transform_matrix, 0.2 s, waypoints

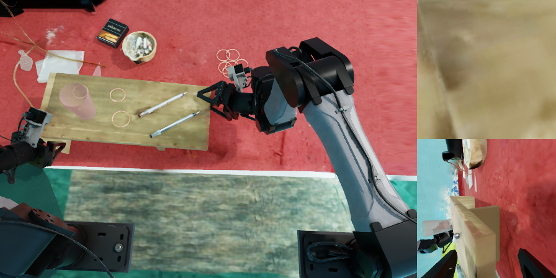R 390 35 79, 23 91 -34, -4 -34 -94, 72. L 254 461 68, 54 -22 -81, -38 -93 1, 53. Camera 35 1 848, 29 3 -96, 4 -100 -2
right matrix: 0.973 -0.044 0.225 0.390 -0.226 -0.340 0.913 0.035 0.036 -0.940 -0.341 0.079; gripper: 0.072
left matrix: 0.756 -0.376 0.536 0.254 -0.303 -0.927 -0.223 0.461 0.581 0.006 -0.814 0.068; gripper: 0.053

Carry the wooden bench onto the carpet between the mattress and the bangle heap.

right matrix: 0.971 -0.009 0.241 0.392 -0.230 -0.337 0.913 0.036 0.073 -0.941 -0.329 0.083; gripper: 0.000
left matrix: 0.756 -0.375 0.536 0.253 -0.302 -0.927 -0.222 0.461 0.580 0.005 -0.814 0.068; gripper: 0.000
